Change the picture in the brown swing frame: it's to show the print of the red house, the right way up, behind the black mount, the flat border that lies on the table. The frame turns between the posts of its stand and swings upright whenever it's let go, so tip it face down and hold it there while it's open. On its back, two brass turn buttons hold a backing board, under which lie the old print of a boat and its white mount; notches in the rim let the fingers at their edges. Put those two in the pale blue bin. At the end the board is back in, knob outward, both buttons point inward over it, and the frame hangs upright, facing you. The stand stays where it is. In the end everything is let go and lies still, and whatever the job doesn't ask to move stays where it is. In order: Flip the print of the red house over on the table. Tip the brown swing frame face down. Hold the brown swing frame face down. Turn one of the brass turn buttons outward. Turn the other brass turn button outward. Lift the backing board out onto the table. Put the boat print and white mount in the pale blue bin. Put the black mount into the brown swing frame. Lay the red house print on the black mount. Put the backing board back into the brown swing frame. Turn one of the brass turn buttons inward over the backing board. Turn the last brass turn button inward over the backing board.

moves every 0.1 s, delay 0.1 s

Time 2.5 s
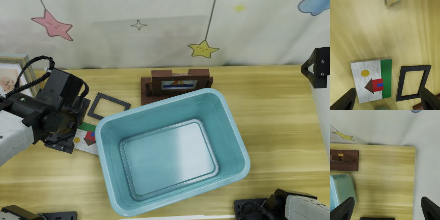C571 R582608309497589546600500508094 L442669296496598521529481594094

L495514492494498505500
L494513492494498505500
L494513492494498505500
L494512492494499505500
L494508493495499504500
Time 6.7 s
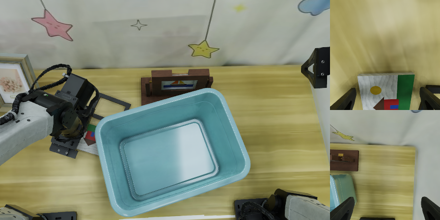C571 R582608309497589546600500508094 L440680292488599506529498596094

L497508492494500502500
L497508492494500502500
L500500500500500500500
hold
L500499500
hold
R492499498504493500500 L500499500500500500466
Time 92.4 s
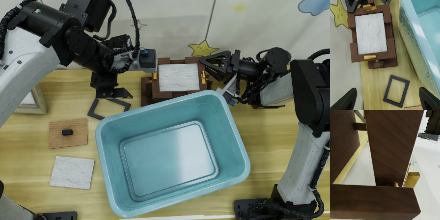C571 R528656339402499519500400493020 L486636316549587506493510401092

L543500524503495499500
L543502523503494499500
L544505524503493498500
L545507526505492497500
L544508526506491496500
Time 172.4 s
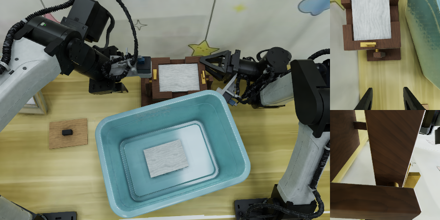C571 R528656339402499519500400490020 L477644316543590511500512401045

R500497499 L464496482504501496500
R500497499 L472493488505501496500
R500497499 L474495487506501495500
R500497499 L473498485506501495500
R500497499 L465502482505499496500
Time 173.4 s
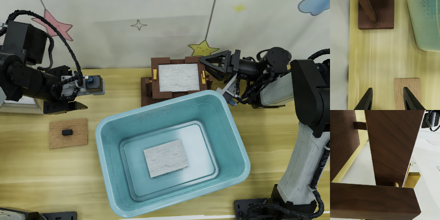C571 R528656339402499519500400490020 L449651306542590515509512401045

R500497499 L480506488506500496500
R500497499 L479511486507500496500
R500497499 L473517482506499496500
R500497499 L481510487507500496500
R500497499 L487513490507502496500
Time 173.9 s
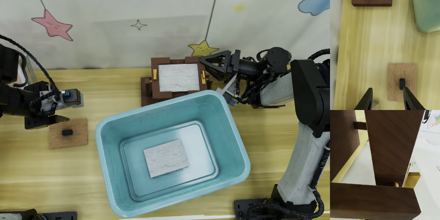C571 R528656339402499519500400490020 L437657300541589518515513402045

R500497499 L491517491508503496500
R500497499 L490520489507503497500
R500497499 L492517491507503497500
R500497500 L495510495508503497500
R500497499 L499509496506503496500
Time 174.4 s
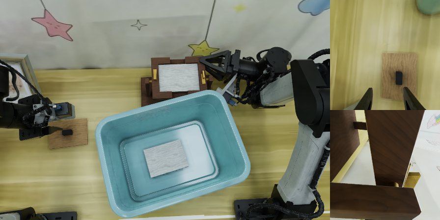C571 R528656339402499519500400490020 L432666297541589520515515402045

R500497499 L502508495504503496500
R500497499 L505508495502503496500
R500497500 L505510493500502496500
R500497500 L505512492499502496500
R500497499 L505512491498502496500
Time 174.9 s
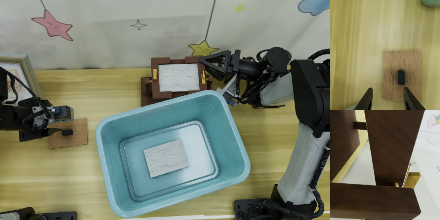C571 R528656339402499519500400490020 L431669297542588520514516402045

R500497499 L505511491498502495500
R500497499 L504509492499501496500
R500497499 L504506492500501496500
R500497499 L505504493501501496500
R500497499 L505503493501501496500
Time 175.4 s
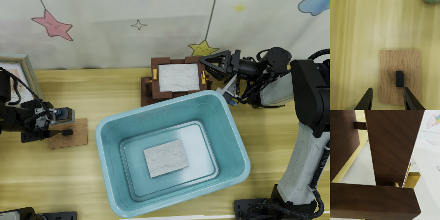C571 R528656339402499519500400490020 L431671297542589519513514402045

R500497499 L505503493500501496500
R500497499 L505503493500501496500
R500497500 L505503493500501496500
R500497499 L505502493500501496500
R500497499 L505502493500501496500
R500497499 L505502493500501496500
R500497500 L505502493500501496500
R500497499 L505502493500501496500
R500497499 L504502494500501497500
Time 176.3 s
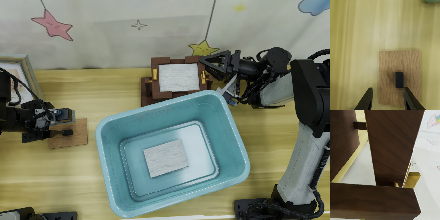C571 R528656339402499519500400490020 L431672296544588518513514402045

R500497499 L503500496
R500497499 L501499499
R500497499
R500497499
R500497499
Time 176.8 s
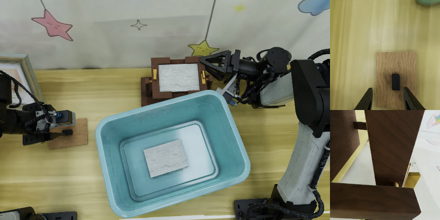C571 R528656339402499519500400490020 L432672295545587517512513402045

R500497499
R500497499
R500497499
R500497499 L500498501
R500497500 L500498500
R500497499 L500498500
R500497499 L500498500
R500497500 L500498501
R500497499 L500497501
R500497499 L501500500
R500497499 L503502499499501499500
R500497499 L503504498498500499500
R500497499 L503506498497500499500
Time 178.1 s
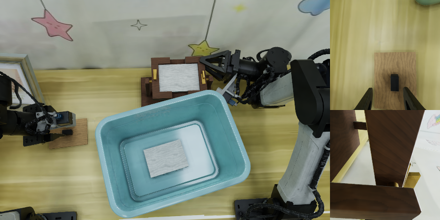C571 R528656339402499519500400490020 L432672295546587517512513402045

R500497500 L502508497496500499500
R500497499 L502511496494500499500
R500497499 L503513495493500499500
R500497499 L502513495493500499500
R500497500 L502512495494500499500
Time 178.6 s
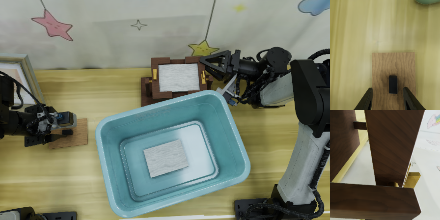C571 R528656339402499519500400490020 L432675294547587514512509401045

R500497499 L502512495493500499500
R500497499 L502512494493500499500
R500497499 L502512494493500499500
R500497499 L503512494493500499500
R500497499 L502511494494500499500
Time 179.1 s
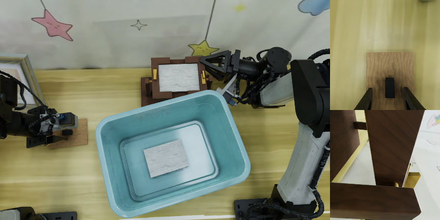C571 R528656339402499519500400490020 L433678293547588510513504401045

R500497499 L503512494493500499500
R500497499 L503512493493500499500
R500497499 L503512493493500499500
R500497499 L503511492493500499500
R500497499 L500500500500500500500
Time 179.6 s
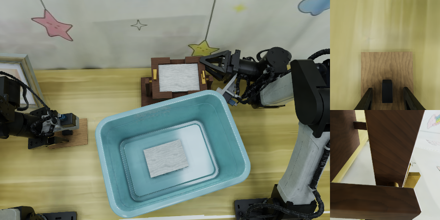C571 R528656339402499519500400490020 L433680292548587507513501401045

R500497499
R500497499
R500497499
R500497499 L500501500500500500460
R500497499 L500501500500500500460
R500497500 L500501500500500500477
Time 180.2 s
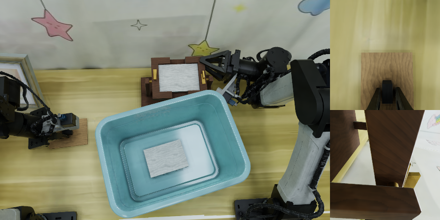C571 R528656339402499519500400490020 L433679292549587507513501401013

R500497500 L500501499499500500487
R500497499 L500501499499500500487
R500497499 L500501499499500500487
R500497499 L500486500
R500497500 L500470499
R500497500 L506451506500499502490
R500497499 L513437514500498503490
R500497499 L526438518498498504490
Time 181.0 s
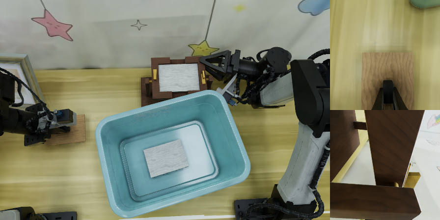C571 R528656339402499519500400490020 L434668296548587513513507401013

R500497499 L536444516495498504490
R500497499 L542455514493498505490
R500497499 L544461516493497505490
R500497499 L540472516493496504490
R500497499 L535483515493495504490
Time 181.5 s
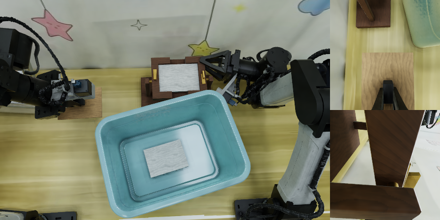C571 R528656339402499519500400490020 L453647307548587513506512401013

R500497500 L531489514493495504490
R500497499 L521493510495495505490
R500497499 L524493512496496504490
R500497499 L527493513497496504490
R500497499 L535491517498497503490
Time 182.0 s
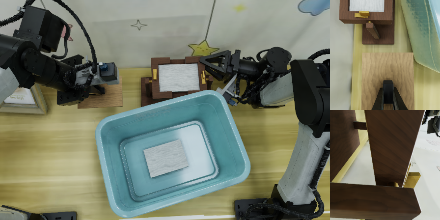C571 R528656339402499519500400490020 L465643311547588511507509401013

R500497499 L526494513499497503490
R500497499 L526495513499496503490
R500497500 L529496514499495502490
R500497499 L537495519500495502490
R500497499 L530497514500496502490
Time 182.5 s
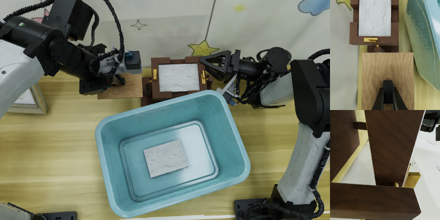C571 R528656339402499519500400490020 L478640316548587511506509401013

R500497499 L530498514500495502490
R500497500 L532498515500495501490
R500497499 L540498518501495501490
R500497499 L532500514501495501490
R500497500 L533502513501496501490
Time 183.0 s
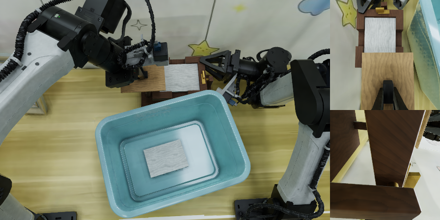C571 R528656339402499519500400490020 L492638319549587510506509401013

R500497499 L536501515501496500490
R500497499 L542500518502496500490
R500497499 L534502513502497500490
R500497499 L529507509501498502490
R500497499 L523509509500498502490
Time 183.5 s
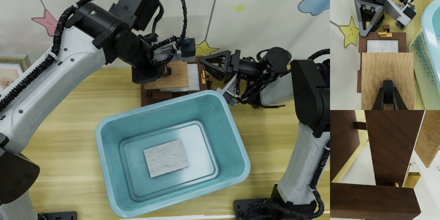C571 R528656339402499519500400490020 L505639321550586510506509401013

R500497499 L522509511500499503490
R500497499 L519511507499499503490
R500497499 L514510504499499504490
R500497499 L508511502499498504490
R500497499 L505511503499498504490
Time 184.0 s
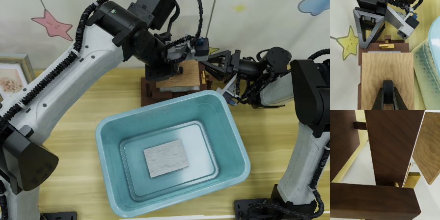C571 R528656339402499519500400490020 L511641323551586509504508400013

R500497500 L503513504499497504490
R500497500 L503516505499497504490
R500497499 L504517505499497505490
R500497499 L504516504499498504490
R500497500 L504514504499498504490
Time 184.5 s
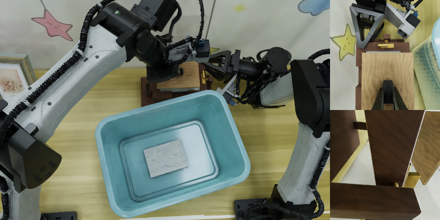C571 R528656339402499519500400490020 L511643323549587508504507400013

R500497499 L504510504500498503490
R500497499 L504508504500498503490
R500497499 L503507504500498503490
R500497500 L504507504500498503490
R500497500 L503506504500498503490
R500497499 L503505504500498503490
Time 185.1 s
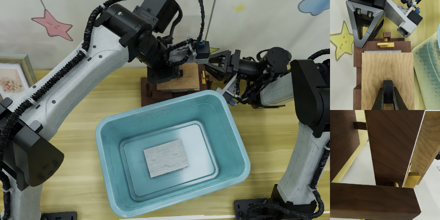C571 R528656339402499519500400490020 L511645323549587507504506400013

R500497499 L503505503500498503490
R500497499 L503506503501498503490
R500497499 L503507503501498503490
R500497499 L503507503500498503490
R500497499 L503507503500498503490
R500497499 L503507503500498503490
R500497499 L503506503500498503490
R500497499 L503506503500498503490
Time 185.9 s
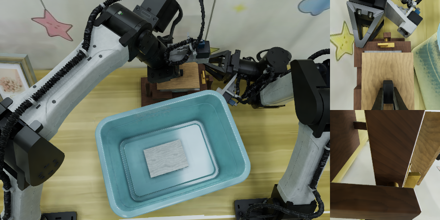C571 R528656339402499519500400490020 L511645324548587507504506400013

R500497499 L503506502500498502490
R500497499 L502504502
R500497499 L502504502
R500497499 L502504502
R500497499 L502504502
R500497500 L502504502
R500497500 L502504502
R500497499 L502504502
R500497499 L502503502
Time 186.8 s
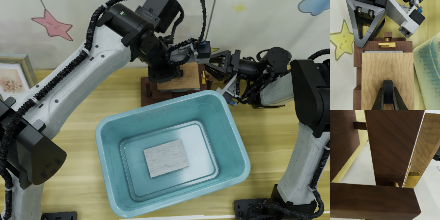C571 R528656339402499519500400490020 L512646324547588507505505400013

R500497500 L502501502
R500497500 L501499502
R500497499 L501497502
R500497499 L501496502
R500497499 L501496502
R500497499 L502498502
R500497499 L503500502501501500490
R500497499 L503502502
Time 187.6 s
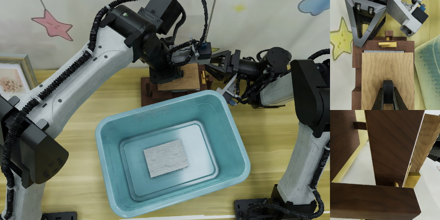C571 R528656339402499519500401490020 L512647324546588507506505400013

R500497499 L503504502
R500497499 L501505501500501501490
R500497499 L501506502
R500497499 L501508501
R500497499 L501507501499501501490
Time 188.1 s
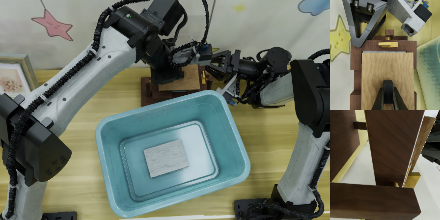C571 R528656339402499519500401490020 L512649324545589507506504400013

R500497499 L501506501
R500497499 L501508501
R500497499 L501507500499501501490
R500497499 L501507500
R500497499 L501508500
